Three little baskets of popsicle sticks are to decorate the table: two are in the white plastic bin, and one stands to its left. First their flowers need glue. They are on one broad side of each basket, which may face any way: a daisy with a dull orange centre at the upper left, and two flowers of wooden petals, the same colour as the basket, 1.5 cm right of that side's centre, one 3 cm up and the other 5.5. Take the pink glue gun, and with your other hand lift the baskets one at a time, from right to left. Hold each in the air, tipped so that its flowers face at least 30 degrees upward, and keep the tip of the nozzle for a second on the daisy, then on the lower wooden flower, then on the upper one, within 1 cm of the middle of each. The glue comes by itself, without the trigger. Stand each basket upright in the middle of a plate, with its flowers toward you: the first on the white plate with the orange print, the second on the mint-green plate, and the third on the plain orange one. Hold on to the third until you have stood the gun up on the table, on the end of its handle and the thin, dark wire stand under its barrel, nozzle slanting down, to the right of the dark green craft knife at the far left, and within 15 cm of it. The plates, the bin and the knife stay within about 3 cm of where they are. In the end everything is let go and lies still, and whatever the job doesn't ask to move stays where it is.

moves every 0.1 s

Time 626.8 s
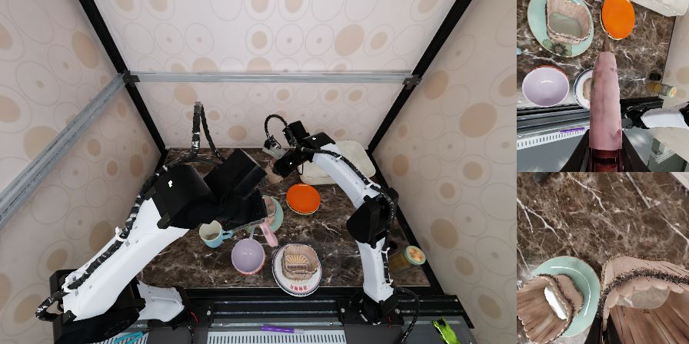C551 R517655378453585524560511579004 L501615308543585529587452512023

R477431463468538538498
R481432463464536535498
R485436461461534533498
R488444462458532528498
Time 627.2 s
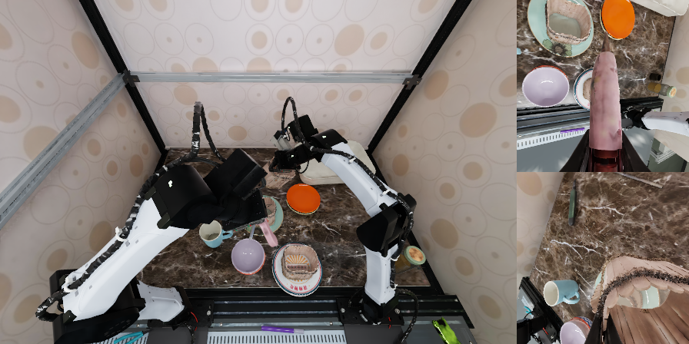C551 R511640367436574519575557534004 L501615308543585529587452512023

R491450461455531524498
R495458462453529519498
R497465462452527515498
R499477463454524510498 L505498500496496497490
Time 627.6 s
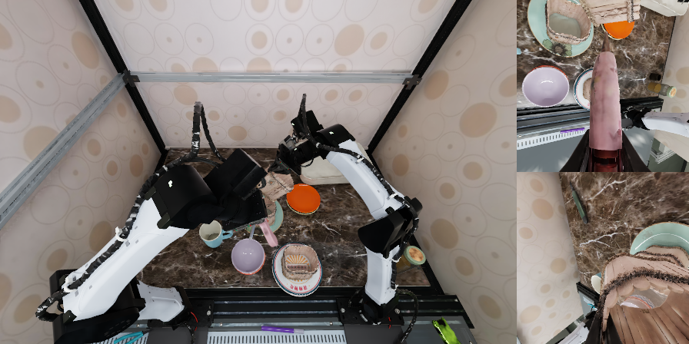C551 R509632358429570509568572482004 L501615308543585529587452513023

R500490465454522506498 L509495500492492493490
R501504469458519501498 L511493501492491493490
R501510473462516499498 L512492504493492493490
R500512479470511498498 L509495504495494496490
